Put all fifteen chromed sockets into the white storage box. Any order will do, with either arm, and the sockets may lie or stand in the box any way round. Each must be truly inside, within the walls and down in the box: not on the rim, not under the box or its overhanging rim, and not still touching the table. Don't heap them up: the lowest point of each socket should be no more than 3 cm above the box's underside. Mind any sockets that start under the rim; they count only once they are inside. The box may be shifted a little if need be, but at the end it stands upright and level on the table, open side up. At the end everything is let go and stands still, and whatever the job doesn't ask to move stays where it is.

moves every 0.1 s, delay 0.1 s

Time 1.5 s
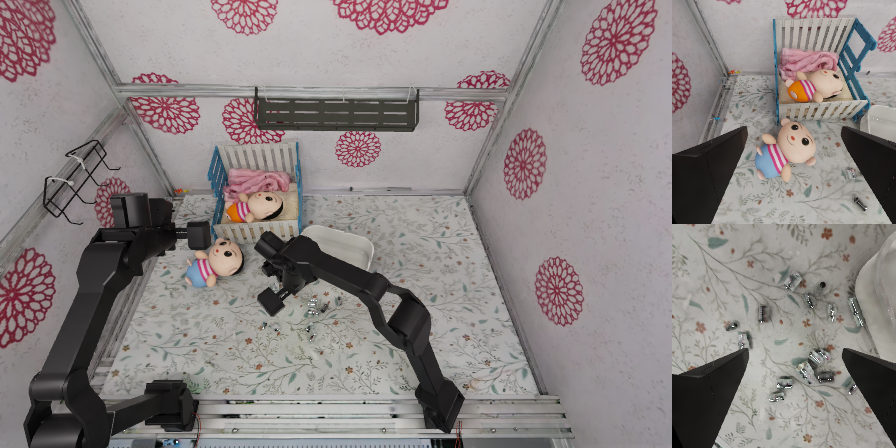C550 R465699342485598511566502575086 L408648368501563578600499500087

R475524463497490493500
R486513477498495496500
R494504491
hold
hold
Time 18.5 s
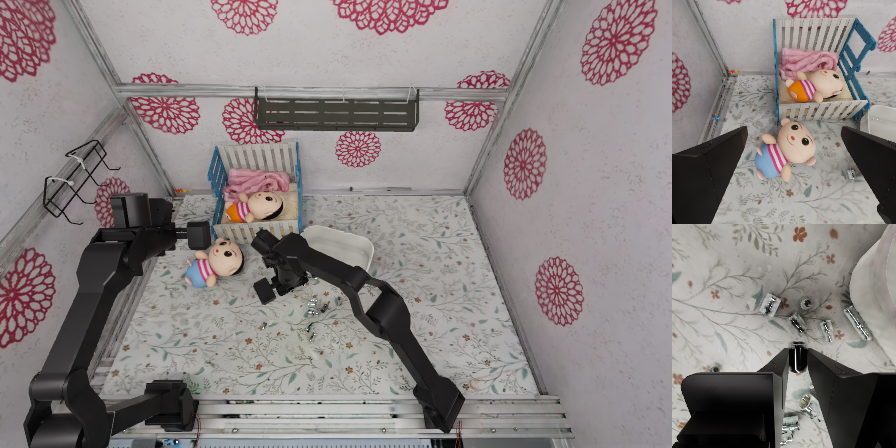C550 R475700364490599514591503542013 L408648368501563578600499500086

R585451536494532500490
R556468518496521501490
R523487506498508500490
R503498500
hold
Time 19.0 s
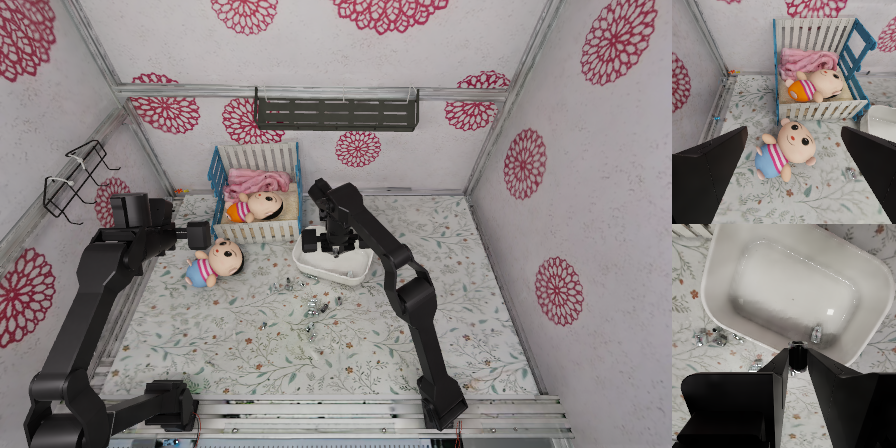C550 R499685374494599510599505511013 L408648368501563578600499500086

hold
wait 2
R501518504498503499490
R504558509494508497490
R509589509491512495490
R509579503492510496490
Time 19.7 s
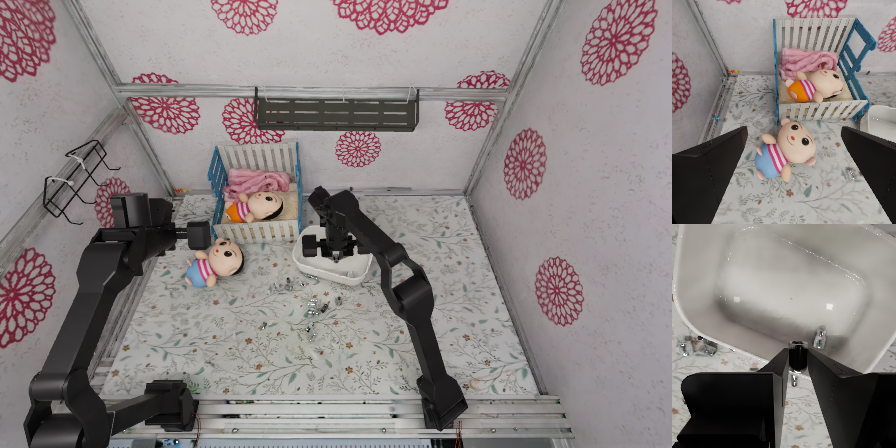C550 R501705376498600504600502503013 L408648368501563578600499500086

R504537500496505498490
R500506501
R499498500
hold
hold
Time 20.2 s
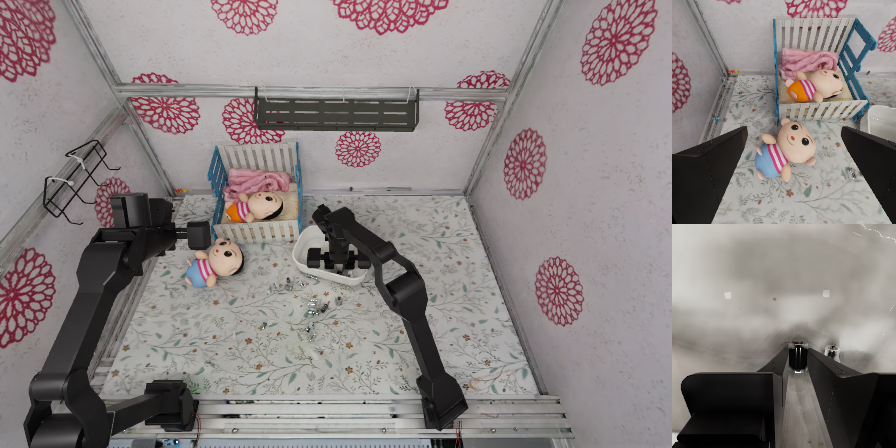C550 R502714376500600500600500498013 L408648368501563578600499500086

R500499500500499500514
R500497500500499500511
R500498500500500500510
hold
hold
hold
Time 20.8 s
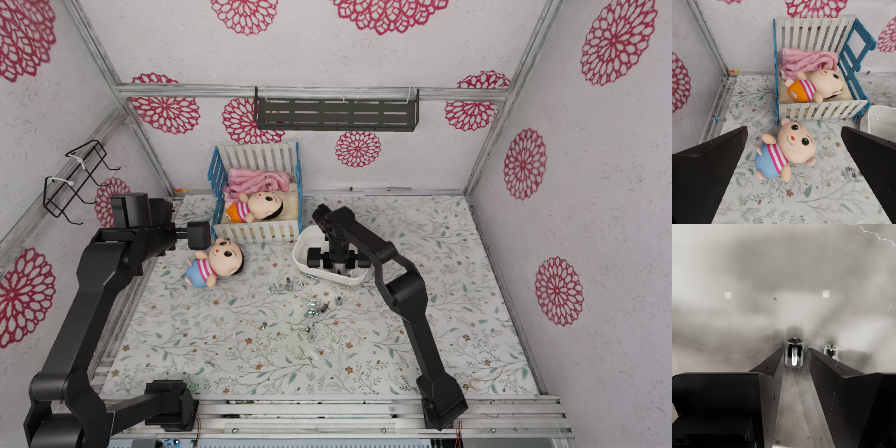C550 R502714376500600500600500498022 L408648368501563578600499500086

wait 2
R498486499501497501500
R496456494503492502500
R495434489505487503500
R498442487505488502500
R500473493502495501500
R500496498
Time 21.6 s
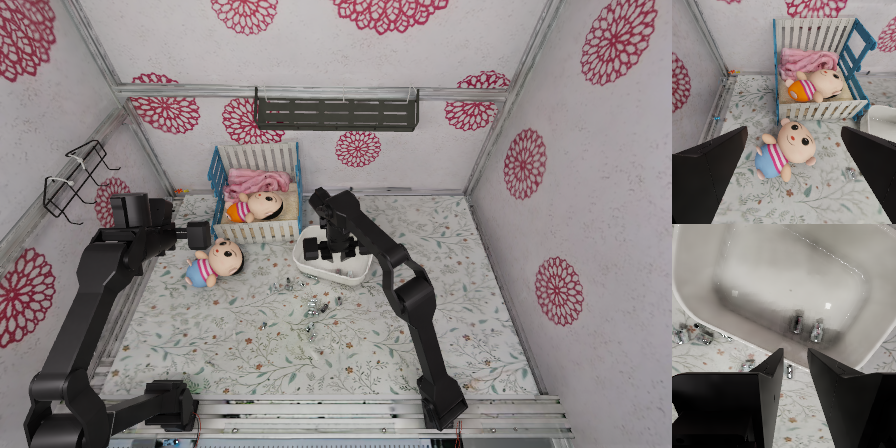C550 R501692372496600506599503513022 L408648368501563578600499500086

R500502500
hold
hold
R495503495500497499500
R484509483499490499500
R472517465499482498500
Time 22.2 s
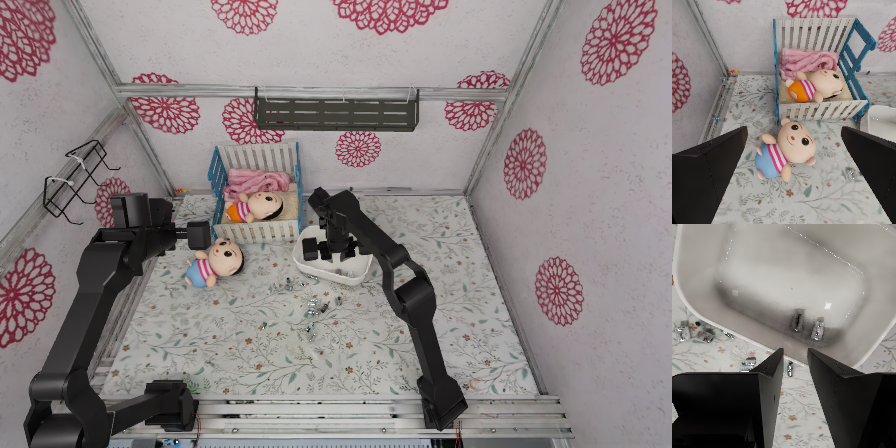C550 R499693371497600505599502515022 L408648368501563578600499500086

R465523449498476498500
R465527438498472497500
R471529433498471497500
R480526437499473498500
R488521448499478499500
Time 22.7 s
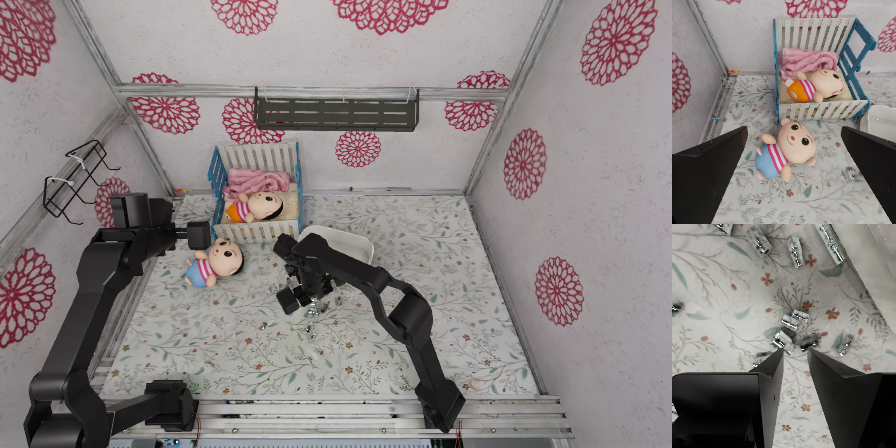C550 R483706340499600501580500560022 L408648368501563578600499500086

R495514468500487499500
R499505487500495499500
R500501498
hold
hold
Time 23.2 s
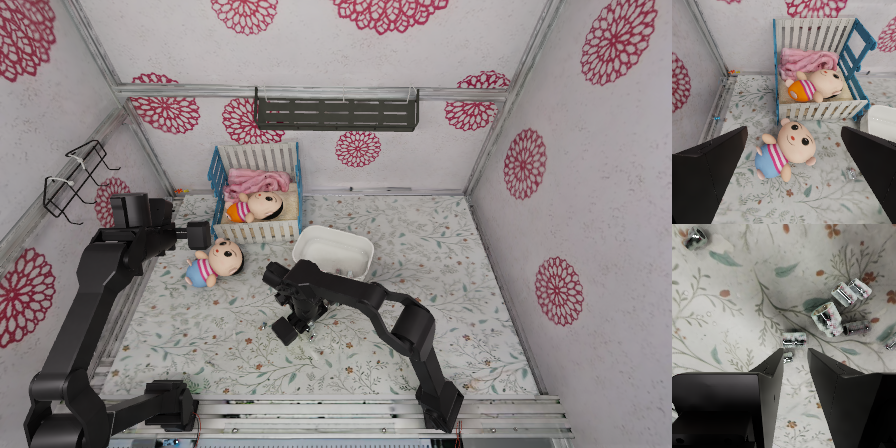C550 R482709332500600500572500569022 L408648368501563578600499500086

hold
hold
R500503500500499500516
R500506499500498500516
R500510499500499500506
R500512500
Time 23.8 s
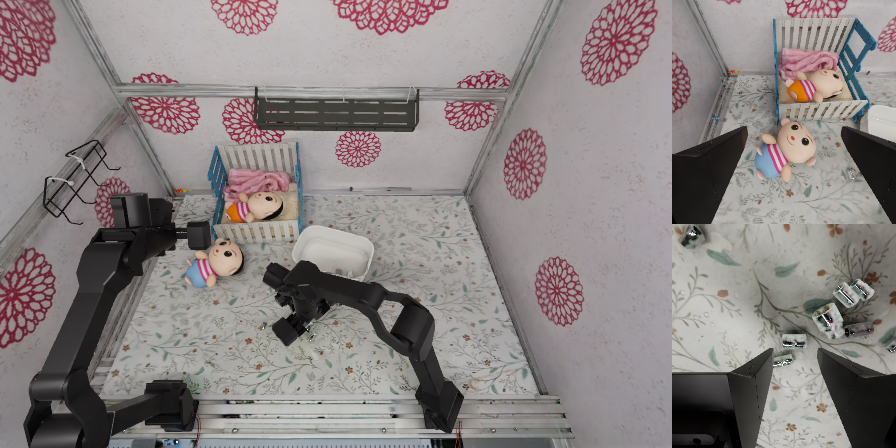C550 R482710332500600500572500570039 L408648368501563578600499500086

R500512500
R499510501
R499509501
R500508500
R500507499
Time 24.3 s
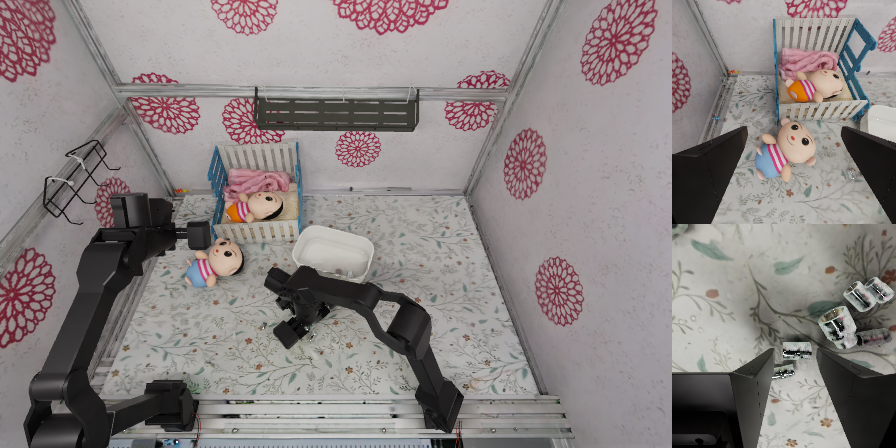C550 R482716332500600500571500570038 L408648368501563578600499500086

R500506500
R500503501500500500461
R500501500500500500461
R500501500500500500477
R500500500500500500480
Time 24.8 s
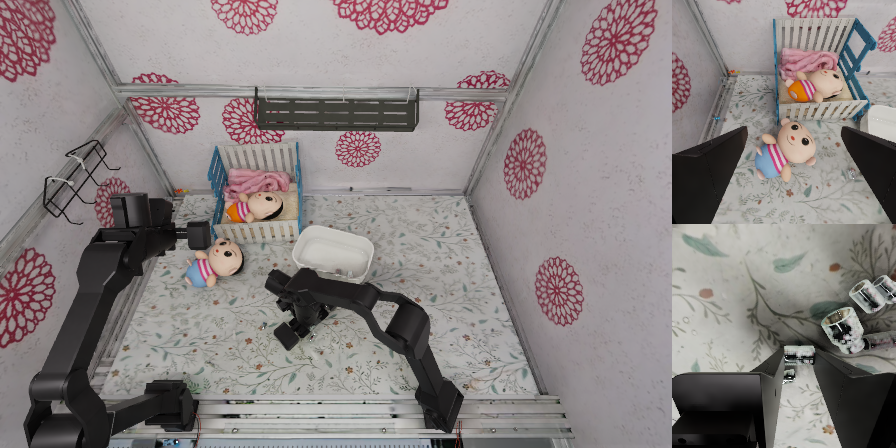C550 R481717332500600500571500570020 L408648368501563578600499500086

R501495500500500500480
R500489500500500500480
R500485500
R500486500
R500492500
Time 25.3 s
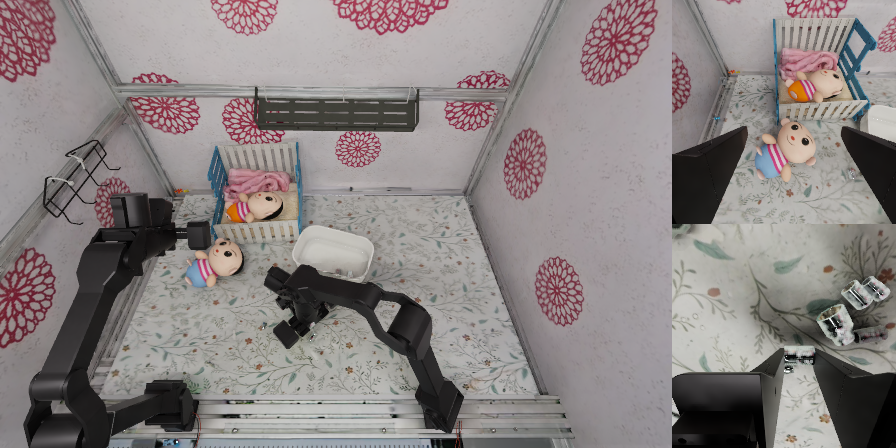C550 R482713332500600500572500570020 L408648368501563578600499500086

R500497500
hold
hold
R499497504500501501490
R498493514500506501490
R498487527501512502490
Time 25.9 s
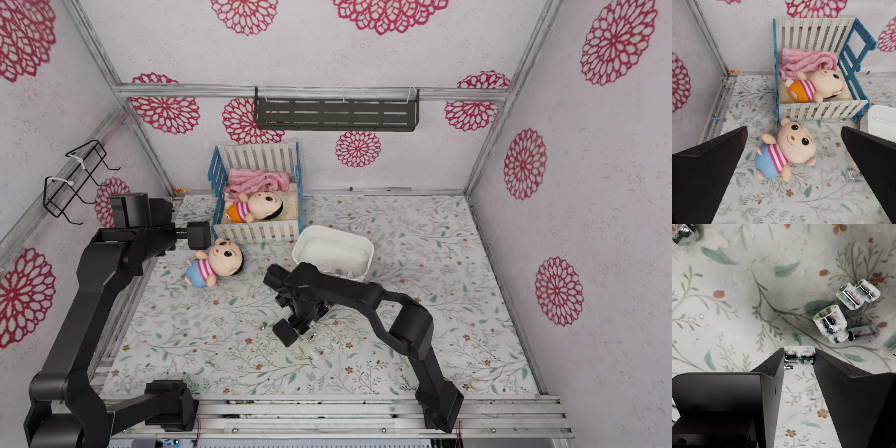C550 R481711334499600501573500568020 L408648368501563578600499500086

R499482539502518503490
R502478547502522503490
R506474553502524504490
R512473554502525504490
R517474552502524504490
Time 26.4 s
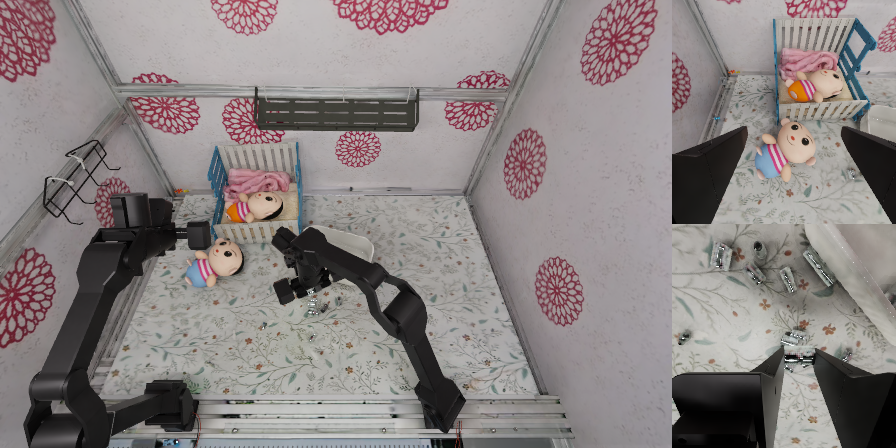C550 R483702355496600504591502540020 L408648368501563578600499500086

R519477547502523504490
R520481539502520503490
R517485529502516503490
R510490516501509502490
R504496506500503501490
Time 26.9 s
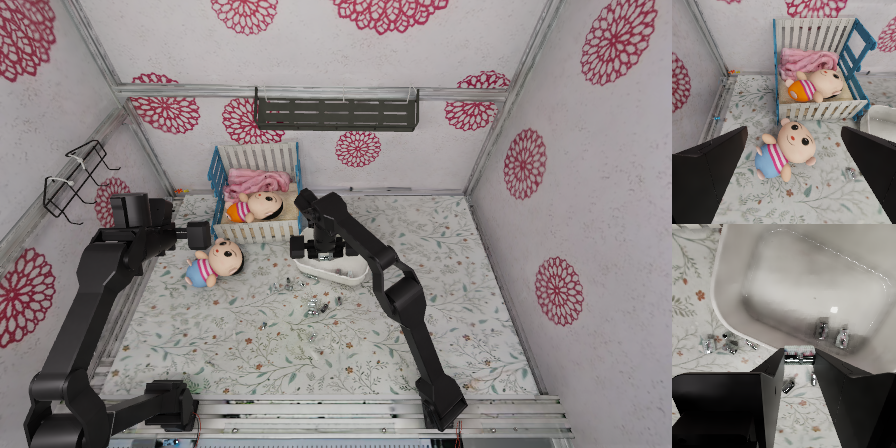C550 R492692374493599510600506507020 L408648368501563578600499500086

hold
hold
hold
hold
R499524506497507498490
R500569514491519495490
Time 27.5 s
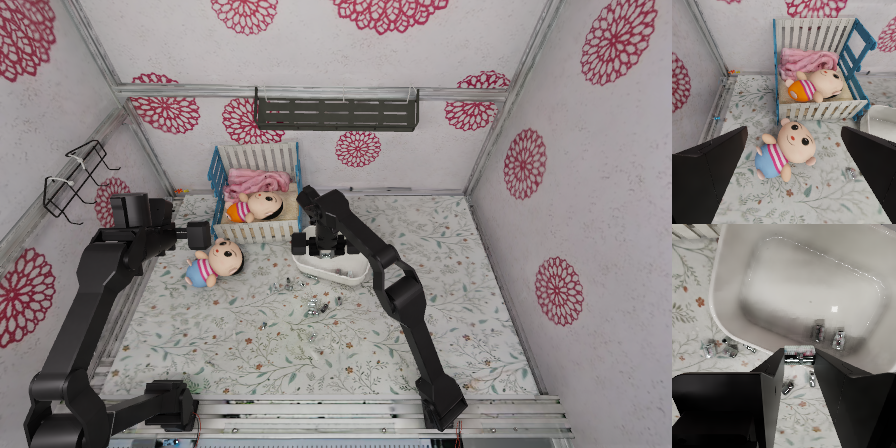C550 R492694376494599509600506504020 L408648368501563578600499500086

R503583514489522494490
R504549507494512497490
R501510502
R499497500
hold
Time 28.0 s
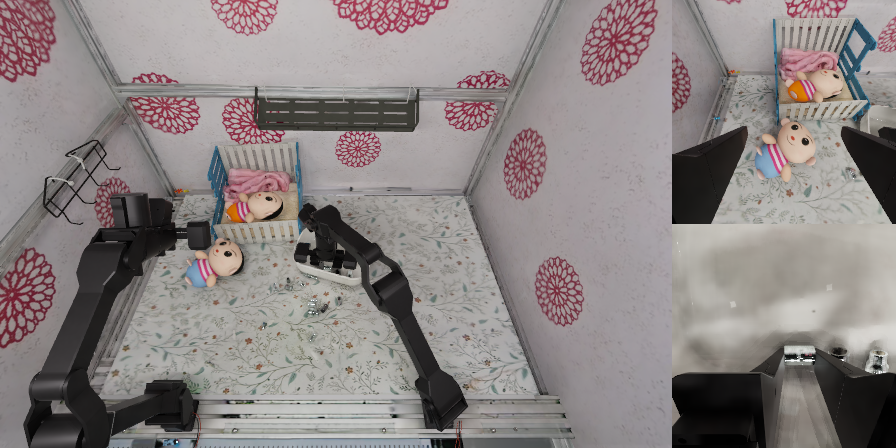C550 R493716379500600500599500484020 L408648368501563578600499500086

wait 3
R500499500500500500514
R501498500500500500511
R500499500500500500511
hold
hold
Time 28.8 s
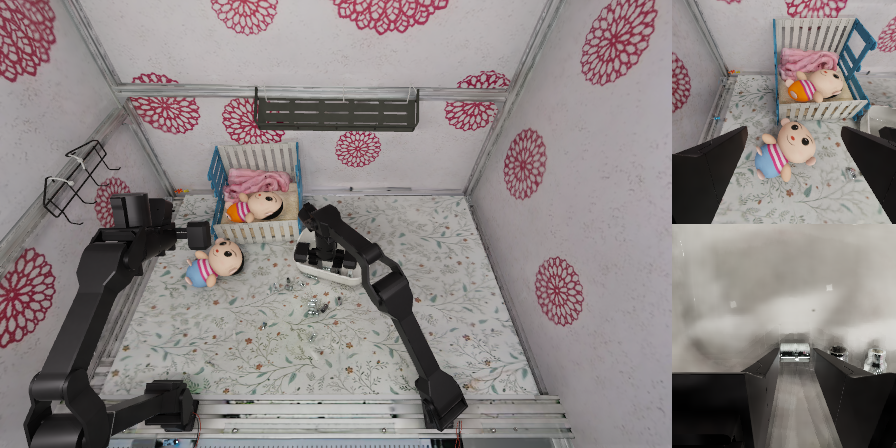C550 R493715379500600500599500484030 L408648368501563578600499500086

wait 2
R500485499502500501500
R502453494506499504500
R505429488509497506500
R505438488508497505500
R503471493503499502500
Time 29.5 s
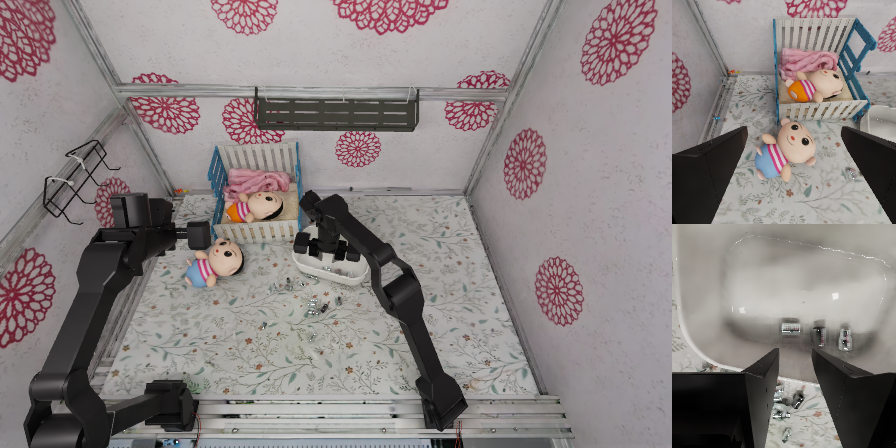C550 R494693376493599510599508487030 L408648368501563578600499500086

R501496498
hold
hold
hold
R500500499
R500501495501498500500
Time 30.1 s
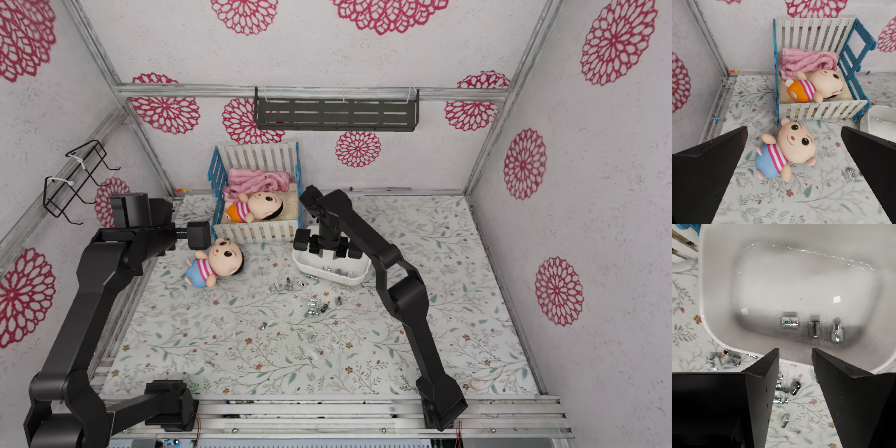C550 R494692375493599510599508487030 L408648368501563578600499500086

R501505490502497499500
R502507484503496498500
R503509479503496497500
R505512475504496497500
R507514472504495497500
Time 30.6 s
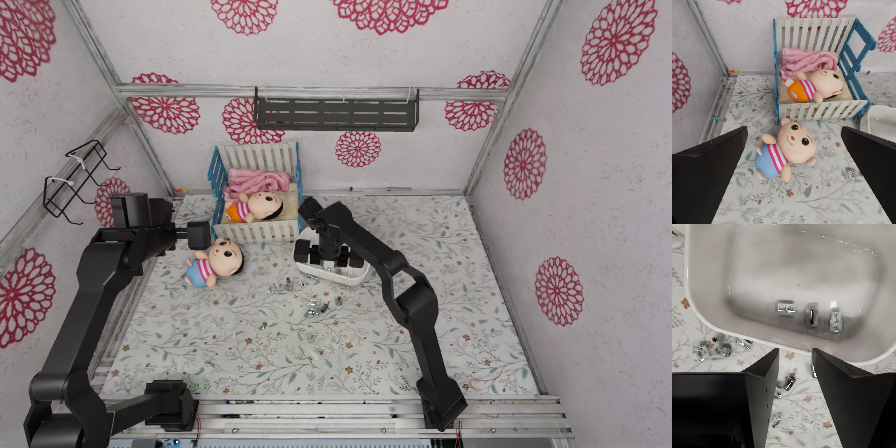C550 R495696367496599514600505494030 L408648368501563578600499500086

R511516471504495497500
R512516471504495498500
R513516473504496498500
R512514477503496498500
R509511482503497498500
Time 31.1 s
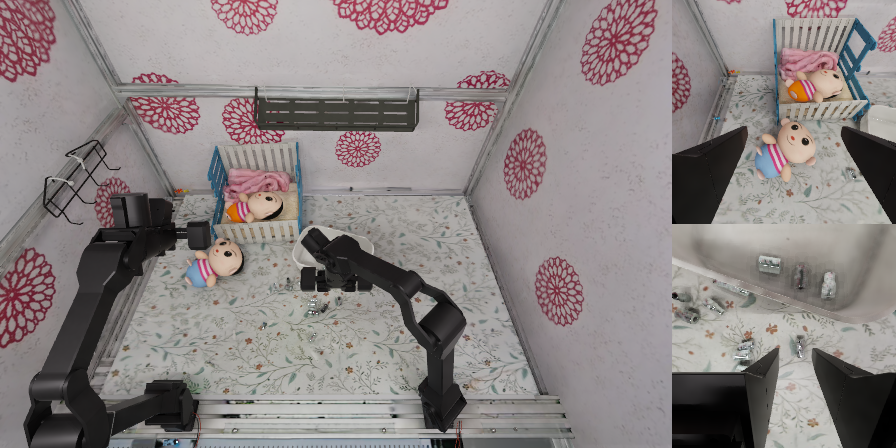C550 R501702354498598520600502501030 L408648368501563578600499500086

R506506489
R503503495
hold
hold
hold
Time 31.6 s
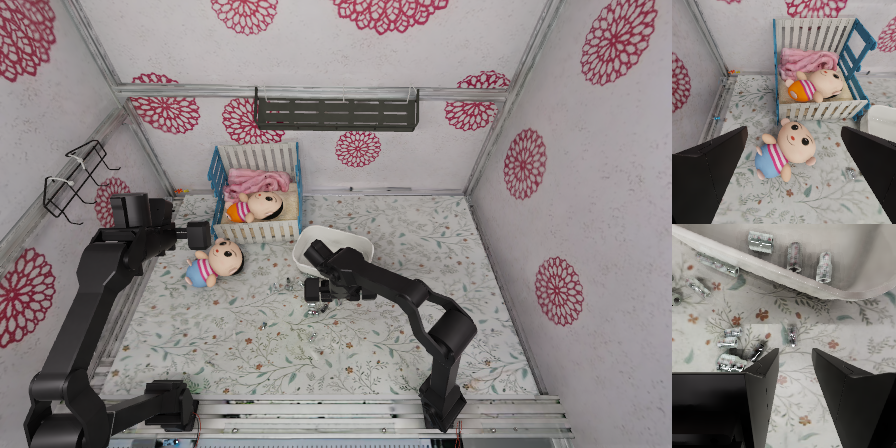C550 R503704350499598522600500504030 L408648368501563578600499500086

hold
R500506501500496500495
R500512502500493500495
R500515503500492500500
R500511502500494500500
R499511502
R499513503
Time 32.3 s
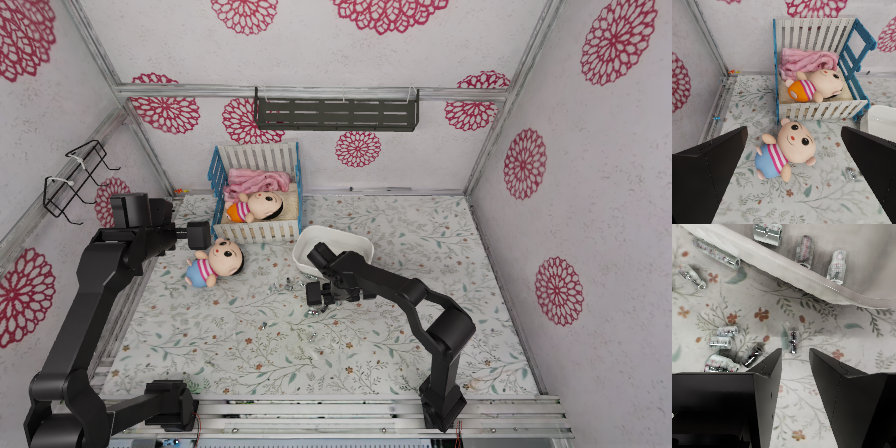C550 R503710351497597522599501513025 L408648368501563578600499500086

R499516503
R499515503
R499508502
R500507501
R499507502
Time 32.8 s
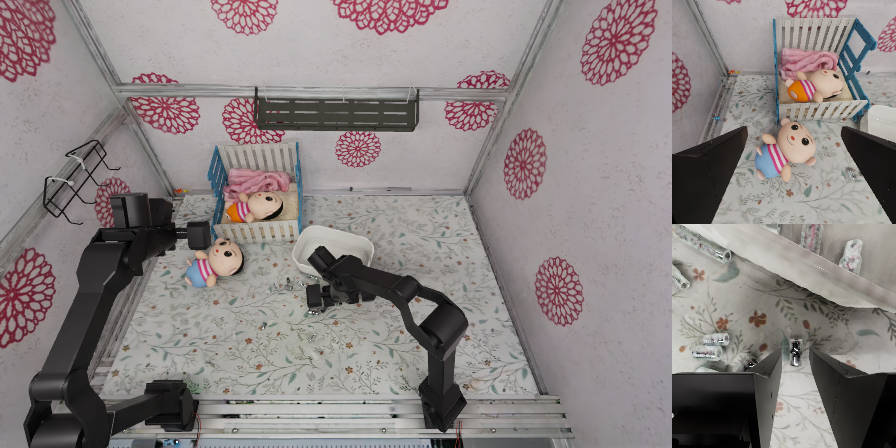C550 R503715353497597522599501513025 L408648368501563578600499500086

R500506501500500499475
R500503500500500499475
R500501500500500500489
R500500500500500500492
R500494498500500500492
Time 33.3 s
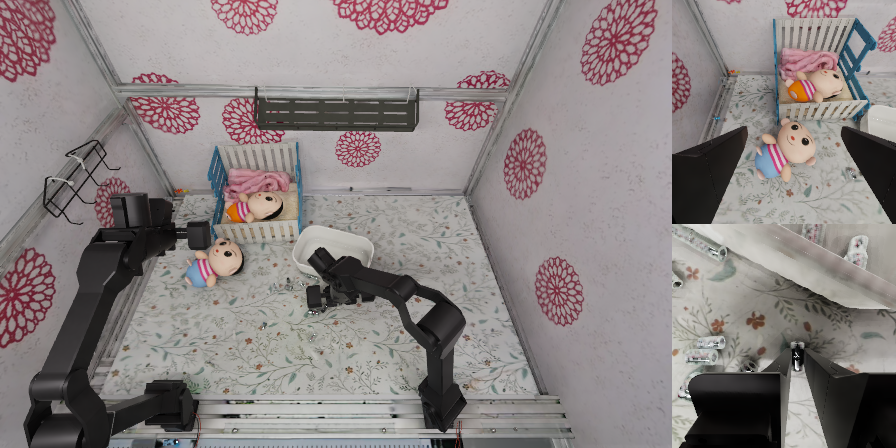C550 R503717353497597522599500513008 L408648368501563578600499500086

R501489497499500500491
R500485497
R500484497
R501485496
R500485496
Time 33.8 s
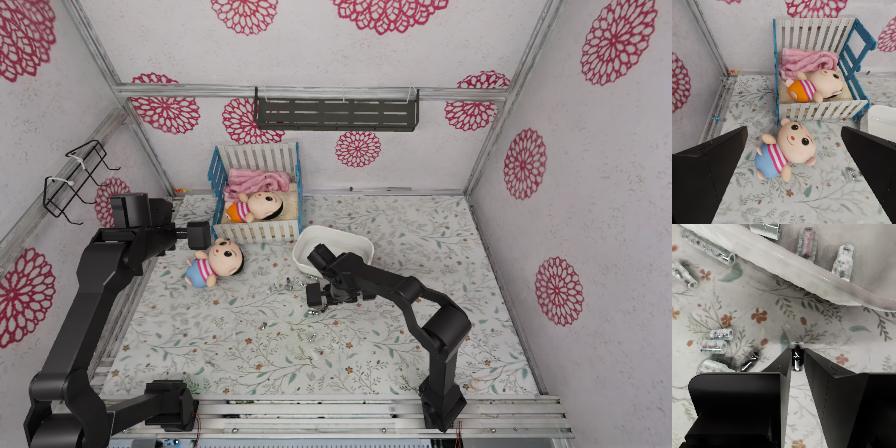C550 R503711352497598521599500513008 L408648368501563578600499500086

R500487497
R500493499
hold
hold
hold
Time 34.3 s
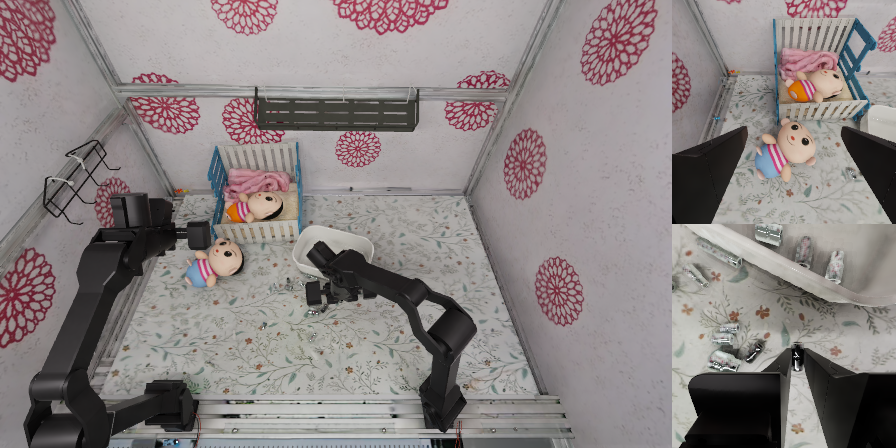C550 R503707350497598521599500513008 L408648368501563578600499500086

R500497502500501500492
R499492507498505501492
R500485513495511501492
R502479517492516501492
R505474520491519502492
R507473520491520502492
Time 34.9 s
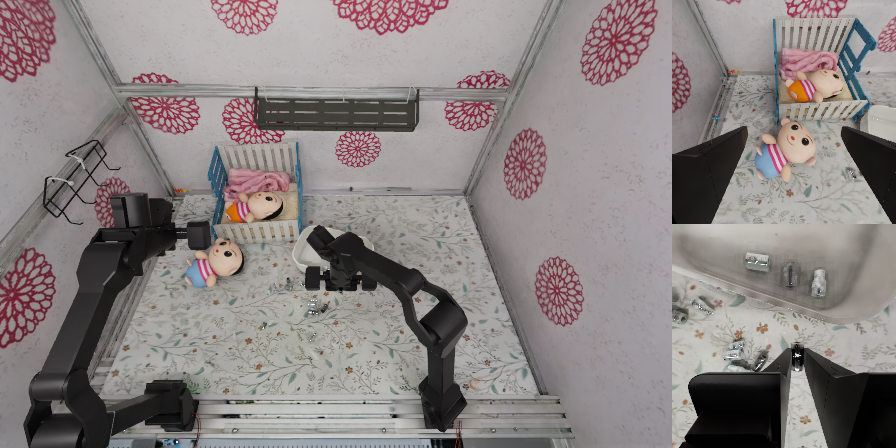C550 R504699357499599513600502493008 L408648368501563578600499500086

R509474517491519501492
R509477513492517501492
R509481509493514501492
R506489506496509500491
R503496502498504500492
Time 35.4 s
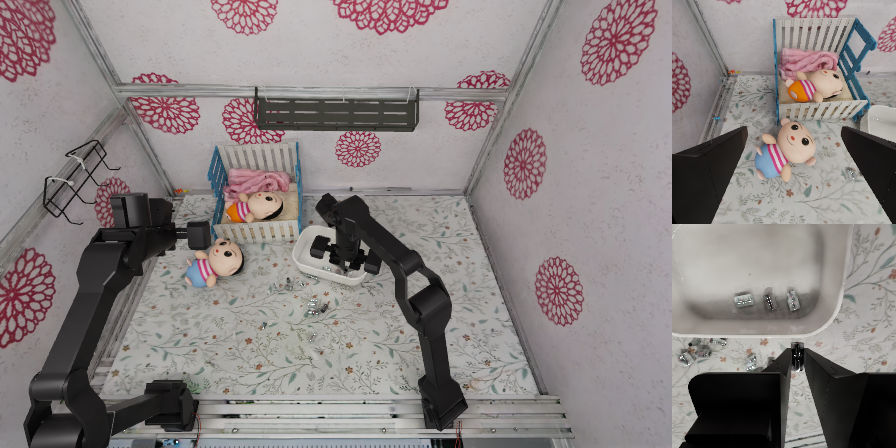C550 R508689364500600501594500466008 L408648368501563578600499500086

hold
hold
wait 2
R502515513
R512549539500502500492
R523576555501503500492
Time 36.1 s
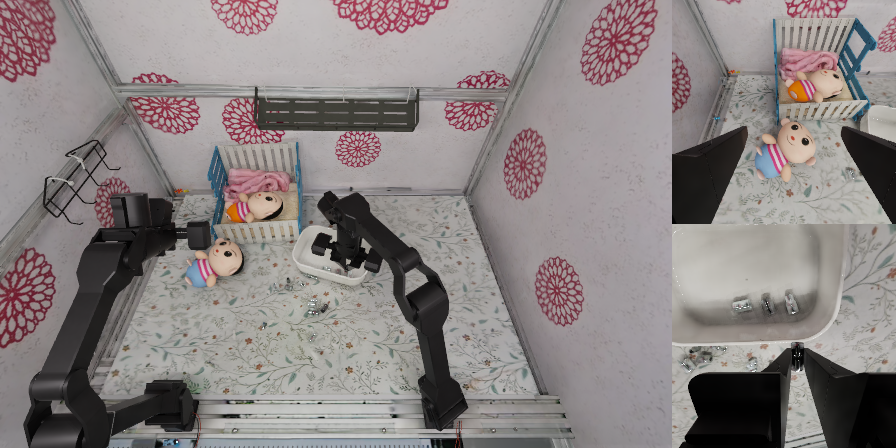C550 R509693367500600500594500465008 L408648368501563578600499500086

R524569545
R513533520
R503506504
hold
hold
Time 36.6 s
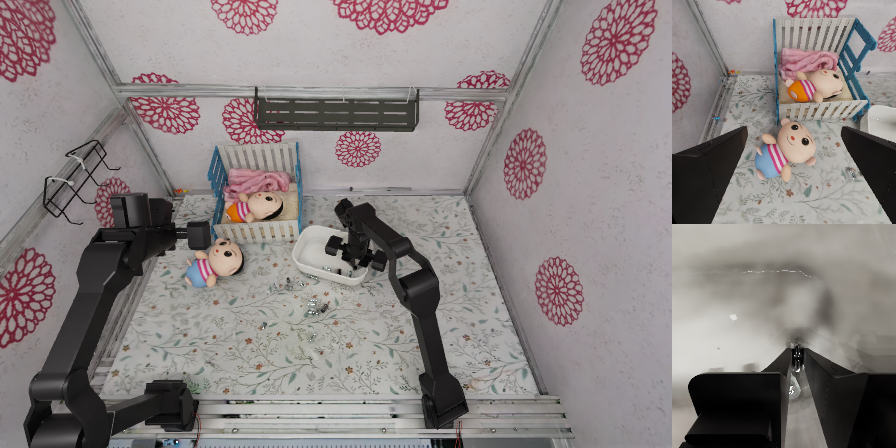C550 R515715381500600500593500463008 L408648368501563578600499500086

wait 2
R500498500500501500514
R500497501500501500510
R500499500500500500509
R500499500500500500495
hold
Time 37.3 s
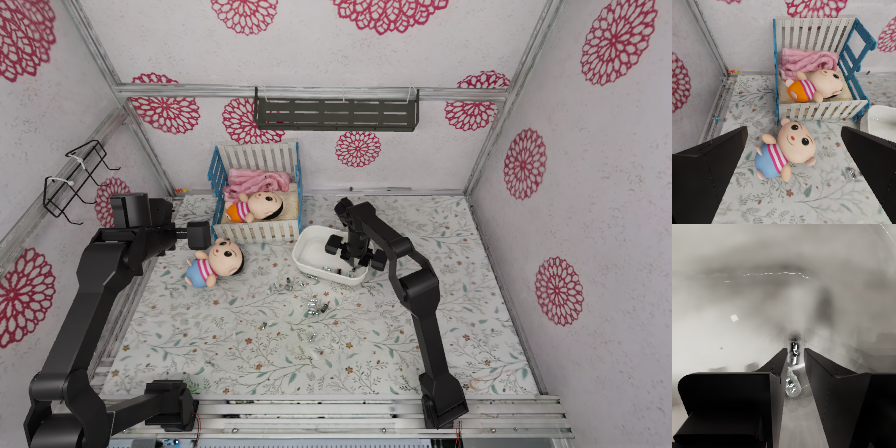C550 R515714381500600501593501462016 L408648368501563578600499500086

hold
hold
hold
R494488493500502500500
R483461475500508500500
R476441458500513501500
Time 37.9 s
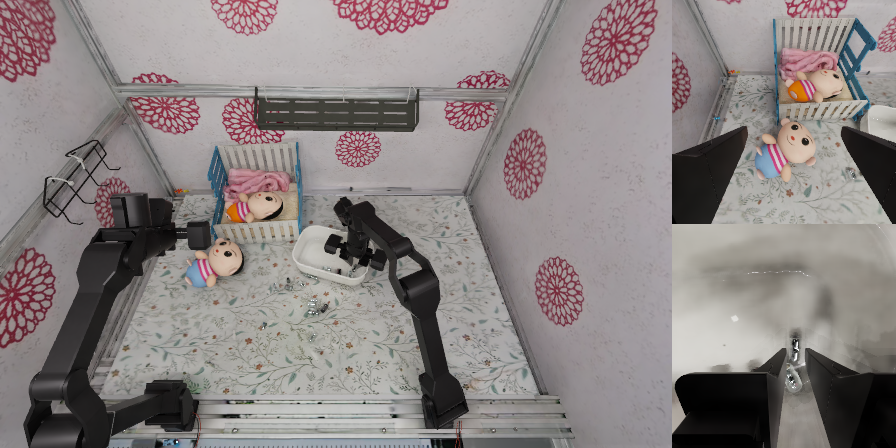C550 R513708377500600501591500459017 L408648368501563578600499500086

R482448462500511501500
R493476481499505500500
R500495496
hold
hold
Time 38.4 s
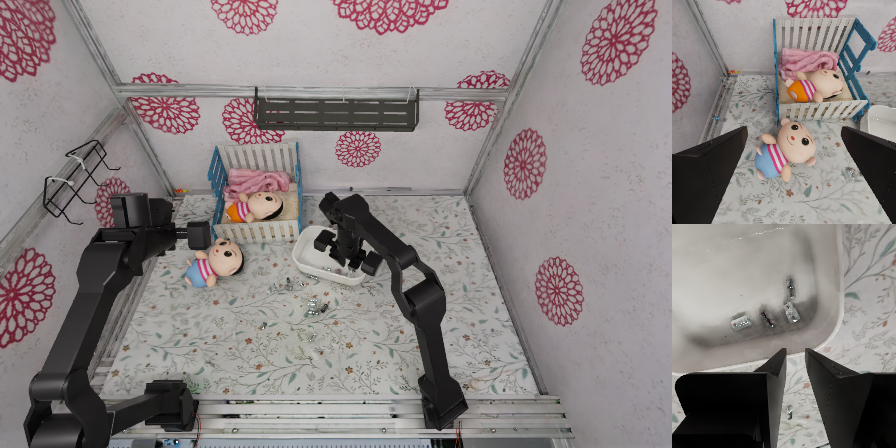C550 R508694368500600500586500449017 L408648368501563578600499500086

hold
R491504492
R471512471
R450521444
R443528421500500501500
R452530412
